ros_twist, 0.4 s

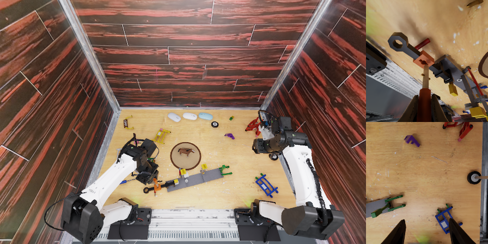R 263 -329 232, 38 0 -93, 0 -100 0, 59. L 137 194 132, -13 -25 -96, 86 -50 1, 15. Camera -114 51 911, 62 0 -78, 0 -100 0

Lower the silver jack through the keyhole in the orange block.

right_twist: {linear: {x: -0.001, y: -0.001, z: -0.001}, angular: {x: -0.01, y: 0.00, z: 0.01}}
right_gripper: {position: 0.060}
left_twist: {linear: {x: -0.003, y: 0.001, z: 0.001}, angular: {x: 0.00, y: 0.00, z: 0.00}}
left_gripper: {position: 0.000}
